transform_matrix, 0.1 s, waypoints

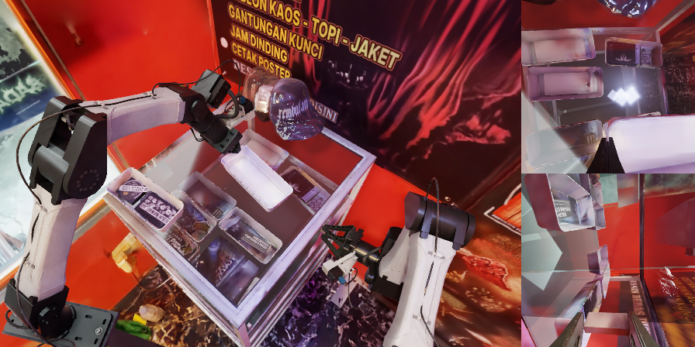R 351 -217 114, 40 91 -12, 15 7 99, 41. L 479 59 264, 22 -42 -88, -60 -77 22, 2. Camera -22 -103 928, 55 10 -83, 19 -98 0
right matrix: -0.906 0.150 0.397 0.351 0.410 0.069 0.910 -0.217 0.109 0.986 -0.124 0.114; gripper: 0.041
left matrix: 0.774 -0.595 0.217 0.479 -0.476 -0.772 -0.422 0.059 0.418 0.223 -0.880 0.264; gripper: 0.002

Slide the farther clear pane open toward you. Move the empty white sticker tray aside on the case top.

right matrix: -0.899 0.171 0.403 0.351 0.417 0.056 0.907 -0.217 0.132 0.984 -0.122 0.115; gripper: 0.062
left matrix: 0.787 -0.584 0.196 0.475 -0.475 -0.778 -0.412 0.062 0.393 0.231 -0.890 0.254; gripper: 0.000
